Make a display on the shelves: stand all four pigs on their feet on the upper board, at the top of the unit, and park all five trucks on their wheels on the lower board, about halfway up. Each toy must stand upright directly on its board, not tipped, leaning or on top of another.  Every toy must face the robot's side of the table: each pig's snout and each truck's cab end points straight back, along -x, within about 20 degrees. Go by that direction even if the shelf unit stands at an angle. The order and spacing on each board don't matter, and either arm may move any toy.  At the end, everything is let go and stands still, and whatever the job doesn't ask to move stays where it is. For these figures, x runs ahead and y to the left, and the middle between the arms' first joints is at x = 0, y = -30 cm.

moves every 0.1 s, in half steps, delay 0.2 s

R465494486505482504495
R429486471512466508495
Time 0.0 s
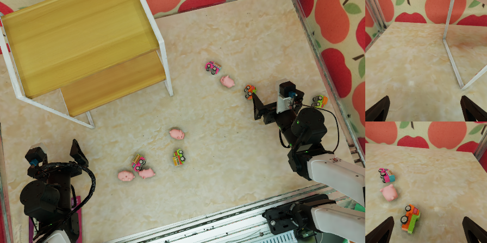C580 R565673309475540588596497528094 L406673264473543586595498531094

R388492447514446510492
R359494433516434511492
R348498421515426513492
R345498416515424515492
R346498412515424515492
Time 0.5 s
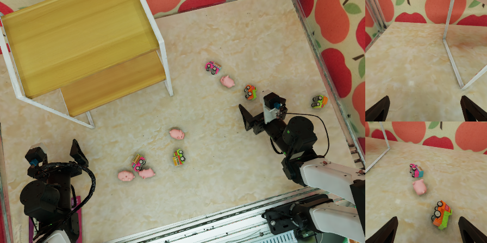C580 R549676300453539580586500551082 L406673264473543586595498531094

R347498409514424516492
R355498411514426516492
R359498418514430516492
R385488438514444516492
R406484450515454515492
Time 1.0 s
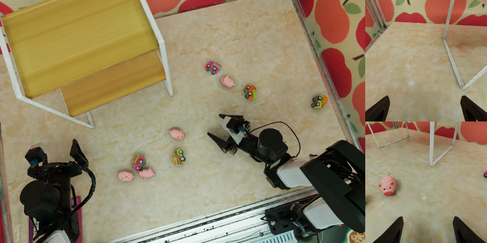C580 R518684280418535545549505587066 L406673264473543586595498531094

R438482468511468512492
R454484479509478511492
R472486488506486508492
R482490491505490505493
R487488494505492505500
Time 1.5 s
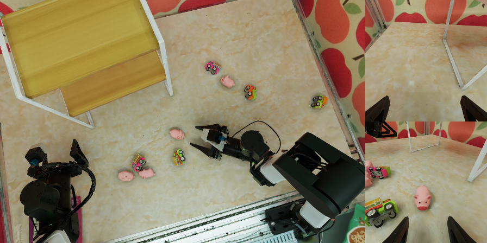C580 R506684274409530529531503595051 L406673264473543586595498531094

R488488497505494505500
R488488499505494505500
R488490499505494505500
R490492497503496503500
R495496496
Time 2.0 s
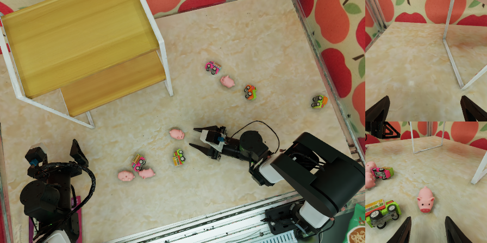C580 R505683273408528528530503595047 L406673264473543586595498531094

R497498497
hold
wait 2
R478504510
R455510518
R446516522
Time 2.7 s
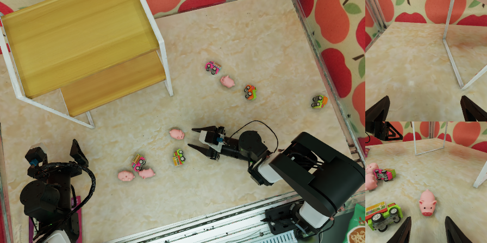C580 R503682273407527526528502596047 L406673264473543586595498531094

R453526520495504496500
R468528516493506494500
R477528514491506493500
R485524510491506493500
R489524509491506495500
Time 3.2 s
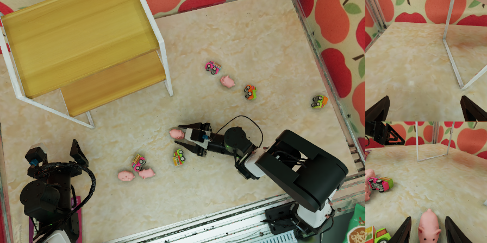C580 R493682275406523524524499597047 L406673264473543586595498531094

R496522507491506495500
R502522507491506495500
R505518505493506496500
R505516505493506496500
R505516505493506496500
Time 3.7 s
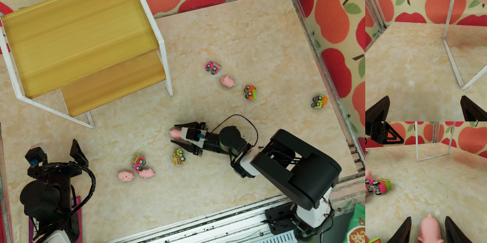C580 R490684276406524524524500597047 L406673264473543586595498531094

R505514505493506496500
R505514505495506496500
R503512503495504496500
R501508502
hold
hold
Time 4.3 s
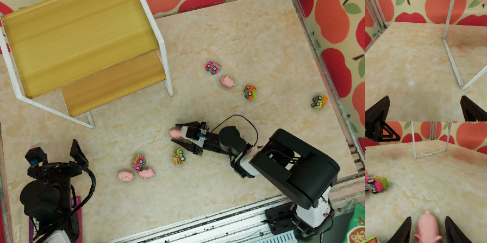C580 R491686277407526526527502596047 L406673264473543586595498531094

hold
R498496499
R498496499
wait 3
R500498500502500501495
R500498500502500501495
R500498500502500501492
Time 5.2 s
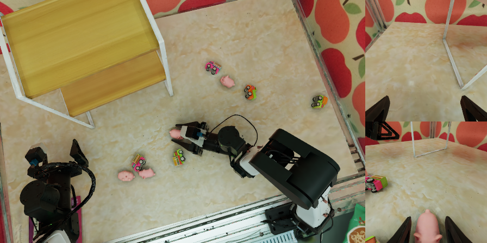C580 R491686277407527526527503596045 L406673264473543586595498531094

R500498500502500501492
R500496500502500501492
R500498500502500501492
R500498500502500501492
R500498500502500501492
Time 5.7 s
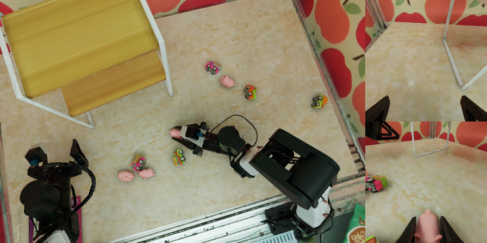C580 R491686277407527526527502596031 L406673264473543586595498531094

R500498500502500501492
R500498500502500501492
R502496501497500497495
R504494499494500492495
R508480509491508489506
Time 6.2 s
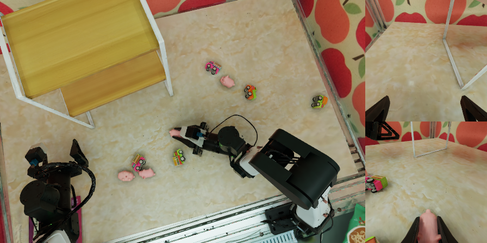C580 R491686277407527526527502596025 L406673264473543586595498531094

R512466518487516486500
R497448541488532484500
R484444558485544481500
R468424570484556483500
R466408576484566483500
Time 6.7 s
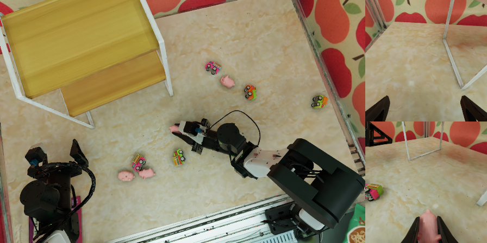C580 R490679280411532533535503594025 L406673264473543586595498531094

R481386565486574484500
R497372553488576484500
R526364534492576485500
R544362521494574486500
R552360513495570488500
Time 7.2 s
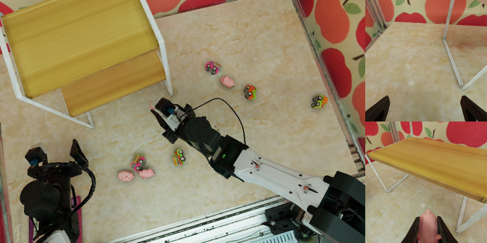C580 R478649291430534563568502573025 L406673264473543586595498531094

R552356509499566489500
R541352510500560492500
R530352511502556492500
R518360509505548497500
R504388507503540497500
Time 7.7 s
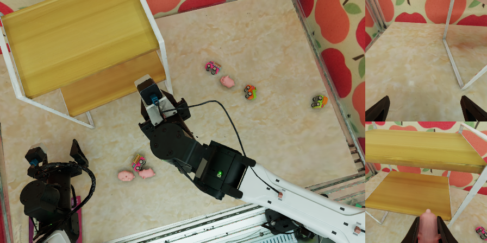C580 R479612292455529584588503547025 L406673264473543586595498531094

R505446518498530491500
R509478534496524491500
R516506540497518489500
R512514537496514491500
R516514532496510493500
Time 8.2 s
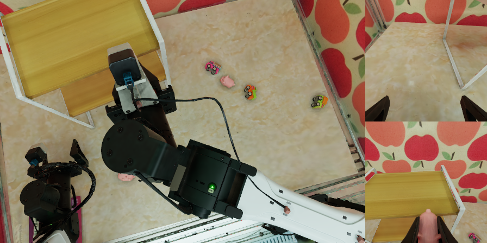C580 R475593294467524591594505533025 L406673264473543586595498531094

R516506523497508495500
R516504515499506496500
R513502512499506498500
R513502512499506498500
R513502512499506498500
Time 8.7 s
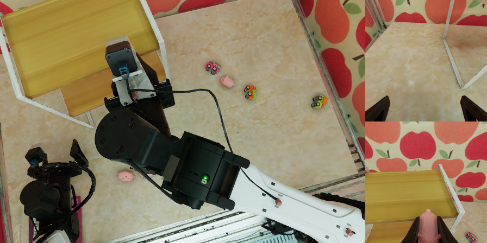C580 R476595297469525592595503531025 L406673264473543586595498531094

R511502512499506498500
R508504509
R503506503
R502504501
hold
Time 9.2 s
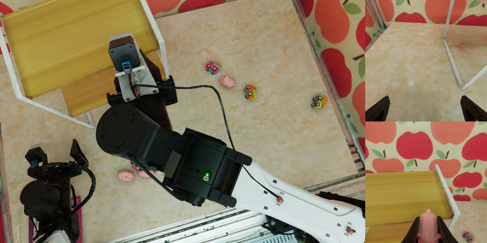C580 R477594298472526592596502529025 L406673264473543586595498531094

hold
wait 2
R487500525500498500500
R474502549501496498500
R470508570500496500500
R470516577
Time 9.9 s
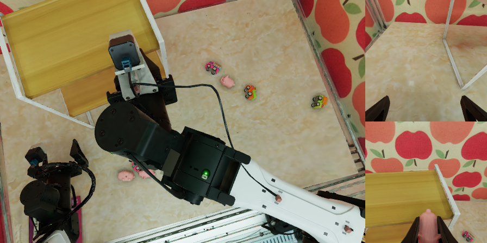C580 R476594301473525593596504527025 L406673264473543586595498531094

R475524559499494498500
R478522541501492498500
R482522520501492498500
R482516512502492499500
R483520508501492498500
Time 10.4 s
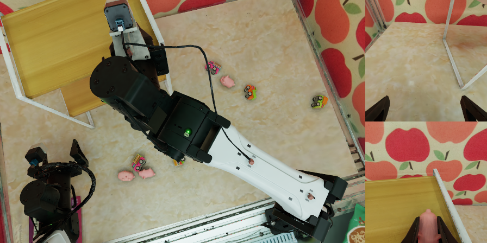C580 R474598314475526593597503525025 L406673264473543586595498531094

R486526506499492496500
R486520504499494498500
R487514502501494498500
R487508501500494500500
R487508501500494500500
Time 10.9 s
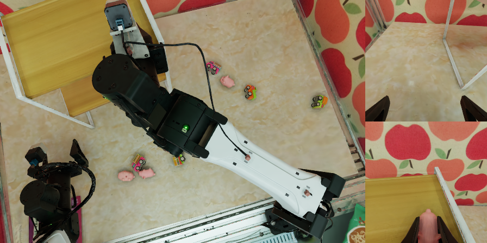C580 R473601315474527593597503526025 L406673264473543586595498531094

R490508499501494498500
R490508499501494498500
R490508499
R494504498
hold
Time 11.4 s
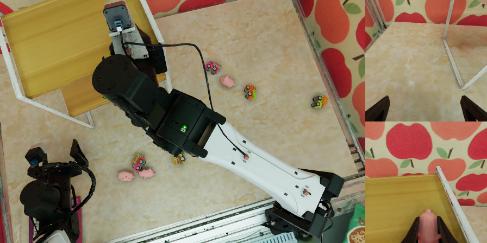C580 R472602315473527592596502527025 L406673264473543586595498531094

hold
hold
R502496499
R502496499
R502496499
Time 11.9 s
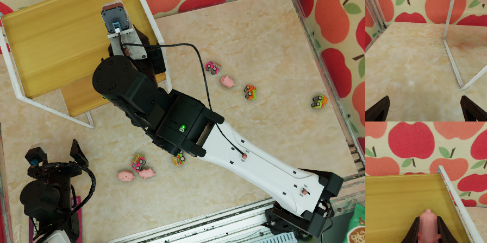C580 R472602316472527592596502529025 L406673264473543586595498531094

R502496499
R502496499
R502496499
R502496499
R502496499500500500526
R502496499500500500526
R502496499500500500516
R502496499
hold
R502496499
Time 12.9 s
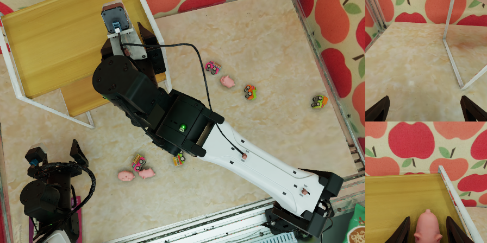C580 R472602316472527592596502529050 L406673264473543586595498531094

R505492489499500498500 L528504510496504499495
R506488479497502495500 L559510521494508498495
R508462465500500500500 L607512539492518498492
R513434456502500507500 L637510554492526498492
R523436450504500509500 L648508563492528498492
R537438450503502511500 L650506566492528498492
R581472457500506506520 L650508566490526499492
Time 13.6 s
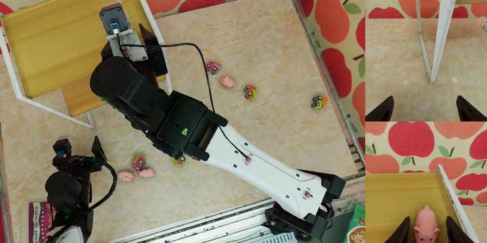C580 R472600313472529592596500529050 L426676269486547587599498517082

R614508464496508501520 L653510562490528499492
R634544468490510497510 L653514562489528501492
R636548476492510500500 L653516560487528502493
R635552480491508504500 L654516558487530502500
R631558477491506504500 L656516557487530502500
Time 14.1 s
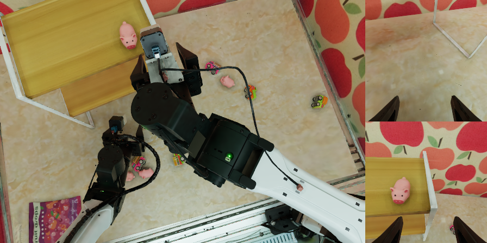C580 R494605303477536590596495527070 L463678284511552585599498488066

R626562474490504505500 L655518555486532504500
R624562473490502505500 L657522553486532506500
R624562475490500507500 L654524550484534506500
R622564474488500507500 L653524546483536508500
R620566474488498507500 L653520548488536507500
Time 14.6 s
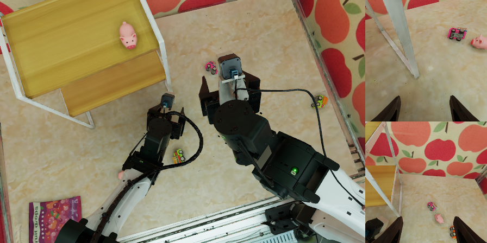C580 R525621298484546587597493522070 L496679298528556578595498468065

R614570472488494505500 L655516548490536507500
R614574472488492505500 L628514539492530506500
R612574472488490505500 L602514527494524507500
R612570474492494506500 L563516514494516507500
R609566475494498507500 L543514508495512505500
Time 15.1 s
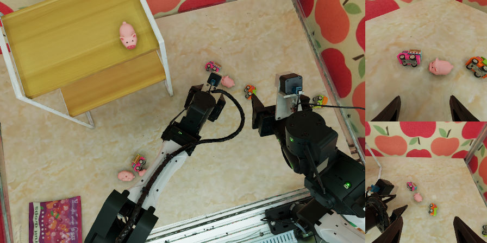C580 R556636292487555583599497517070 L525678310542558570586498450065

R585554480496498505500 L522514504496508505500
R562540488496496505500 L515512500497506503500
R531524494499492504500 L511510499497506503500
R517516499501492502500 L510508501
R502508501501492502500 L510506501
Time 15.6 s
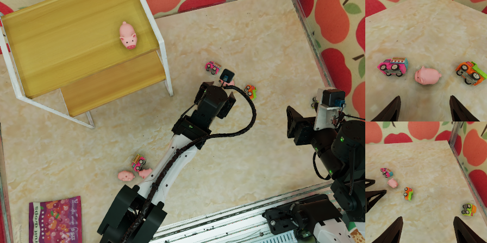C580 R578647288493559581600501508070 L529679311544560567585498447065

R495502503504492501500 L510506501
R491500504504494501500 L506504500
R493500504504496501500 L504504501
R495500503
R495498503
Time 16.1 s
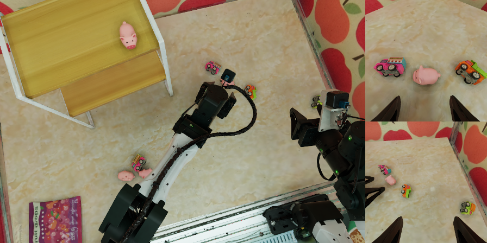C580 R579648287491559580599501511070 L530680311544561566584498445065

R495498503
R497496503
hold
hold
hold
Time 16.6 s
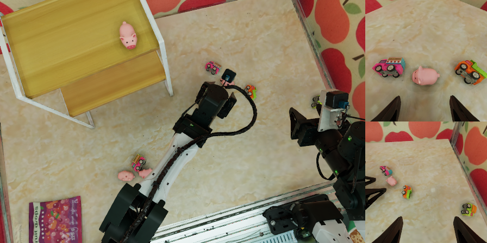C580 R578648288489558581599502512070 L530680311545561566583498445065

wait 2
L507514519
L516530538
L521538543
L519542535498502501500
L510534522
